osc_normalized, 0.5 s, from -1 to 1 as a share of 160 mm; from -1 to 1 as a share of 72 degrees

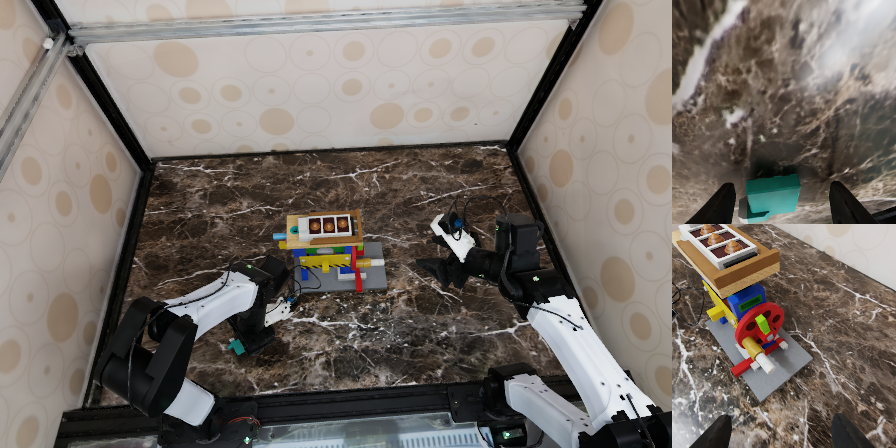R 272 -178 200, 56 65 -51, 75 -66 0, 61. L 167 226 21, -13 21 -97, -84 -54 0, 60. Camera -113 46 927, 54 -4 -84, -7 -100 0

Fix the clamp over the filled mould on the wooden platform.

[0.000, 0.000, 0.000, 0.000, 0.000, 0.000, -0.32, -0.002, 0.003, 0.000, -0.003, -0.001, -0.006, 1.00]
